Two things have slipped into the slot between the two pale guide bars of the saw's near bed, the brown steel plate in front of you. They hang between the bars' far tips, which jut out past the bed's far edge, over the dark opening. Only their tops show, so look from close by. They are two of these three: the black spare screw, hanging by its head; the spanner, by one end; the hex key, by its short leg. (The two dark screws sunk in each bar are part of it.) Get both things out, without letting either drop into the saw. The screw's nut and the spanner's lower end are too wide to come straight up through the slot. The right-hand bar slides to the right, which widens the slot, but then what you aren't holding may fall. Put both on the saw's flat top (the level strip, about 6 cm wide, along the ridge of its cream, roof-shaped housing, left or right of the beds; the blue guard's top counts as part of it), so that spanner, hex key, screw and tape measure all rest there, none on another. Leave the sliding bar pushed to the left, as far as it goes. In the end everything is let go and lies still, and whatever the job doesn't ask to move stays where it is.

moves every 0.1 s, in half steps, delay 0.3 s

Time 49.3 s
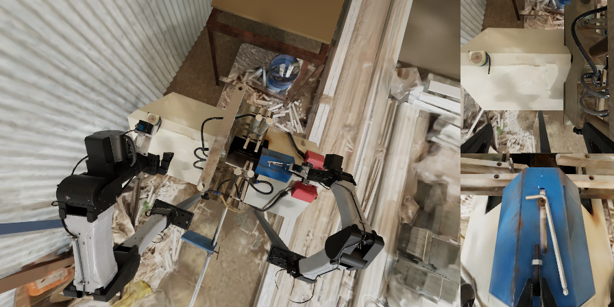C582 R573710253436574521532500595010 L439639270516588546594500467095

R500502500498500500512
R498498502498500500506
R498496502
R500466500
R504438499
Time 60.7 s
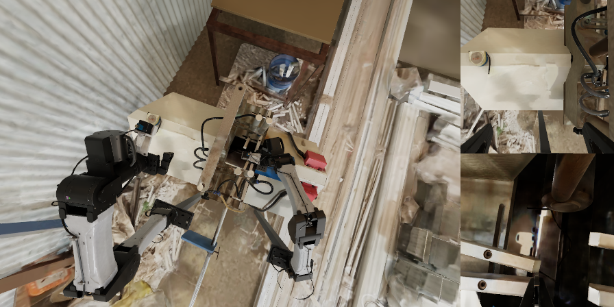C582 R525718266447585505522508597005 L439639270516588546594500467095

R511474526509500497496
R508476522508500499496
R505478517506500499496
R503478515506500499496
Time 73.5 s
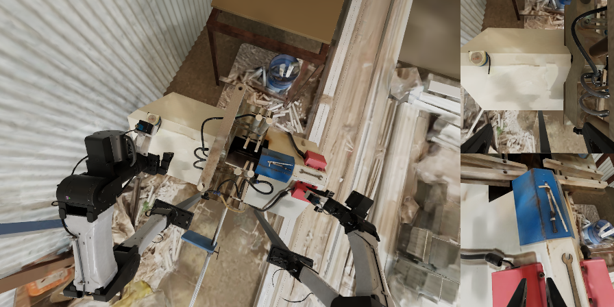C582 R583694231449571548546475585021 L439639270516588546594500467095

R428508495495494515500
R433508500497494516495
R429512499497494518495
R415518497494492519495
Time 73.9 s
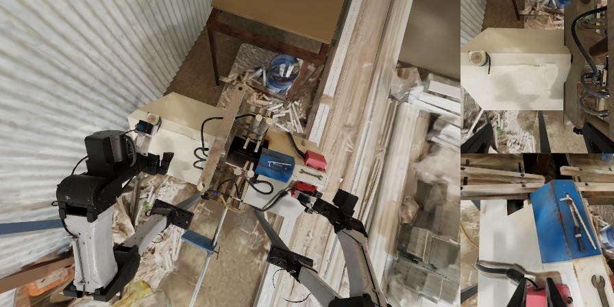C582 R572697228443572540546487588021 L439639270516588546594500467095

R433512500497494518500
R437520501499494518500
R435530500500494520500
R420544494498490522500
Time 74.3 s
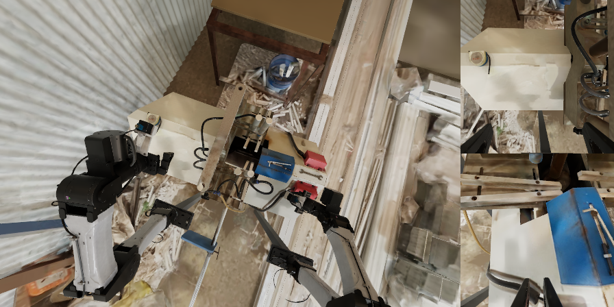C582 R562701225439572534543493590015 L439639270516588546594500467095

R434534496496492520500
R441536501501494518500
R442540506503494519500
R431556498502492521500
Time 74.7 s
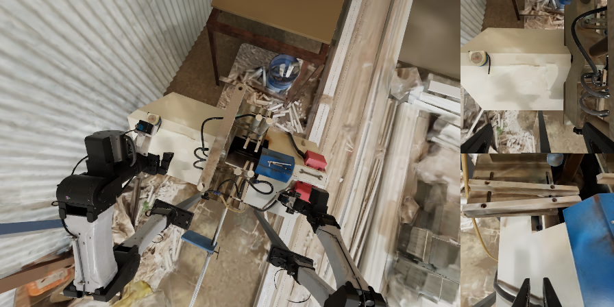C582 R553707223435570530540498592015 L439639270516588546594500467095

R445542498501494518500
R439528513505496517500
R434516529509496516500
R424520527508496514500
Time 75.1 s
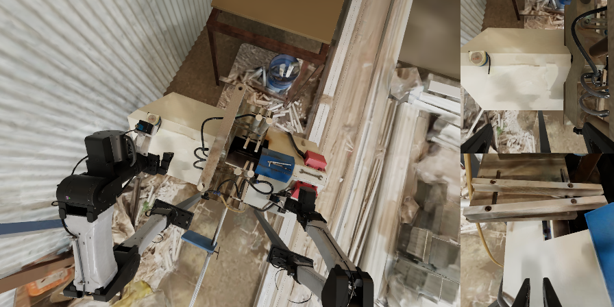C582 R545716221432568526538502593015 L439639270516588546594500467095

R446516519504498513500
R458508521502500511500
R465506526503502509500
R461508523503500507500
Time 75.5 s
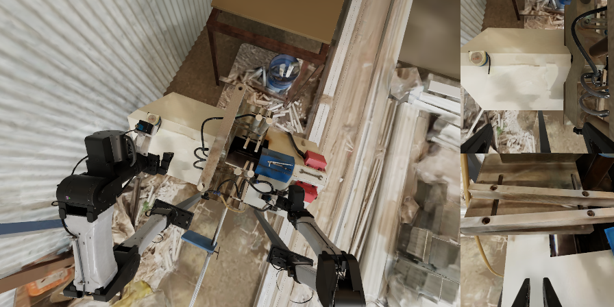C582 R536720222429566526535502593015 L439639270516588546594500467095

R461506523503498505500
R467502526505500505500
R473500526505500505500
R476502522503500505500
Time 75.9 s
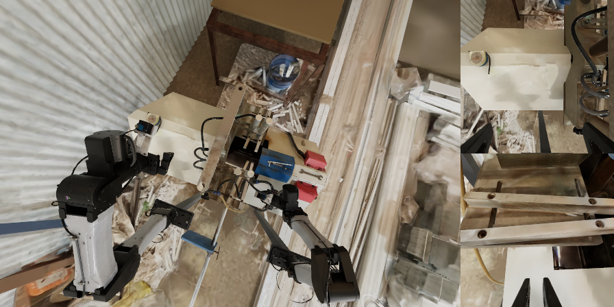C582 R531722224428565526536503593015 L439639270516588546594500467095

R474504520
R474504520503498505500
R476504518503498505500
R483502515503498505500
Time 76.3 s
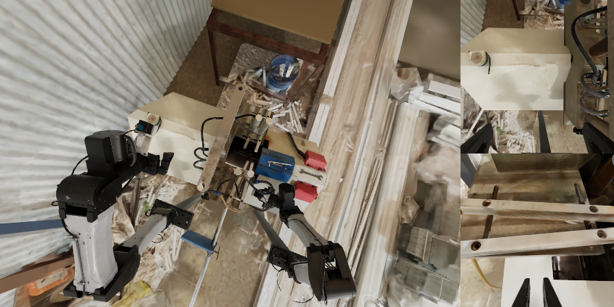C582 R528722226429565527537502593015 L439639270516588546594500467095

R487500514503498505500
R488500512503496505500
R488500510503496505500
R488502508503496505500
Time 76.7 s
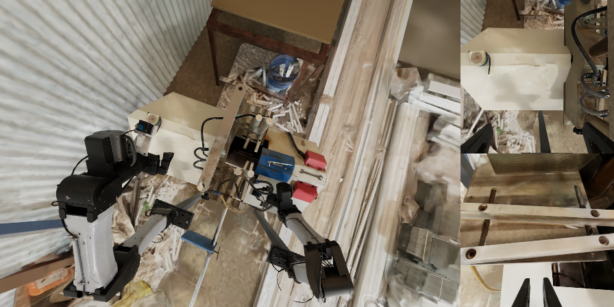C582 R526723227429565527538503593015 L439639270516588546594500467095

R489502506503496505500
R489502506503496505500
R489502506503496505500
R489504506503496505500
R489504506501496504500
R489504504501496504500
R489502504501496504500
R489502504501496504500
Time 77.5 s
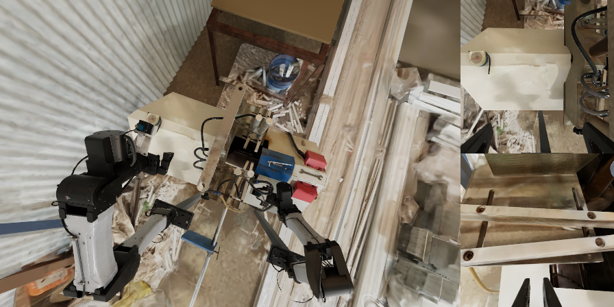C582 R526722228429564528538502593015 L439639270516588546594500467095

R489502504501496504500
R489502506501496504500
R489502504501496504500
R489502504501496504500
R489500504503496505500
R489500504503496505500
R491500504503496505500
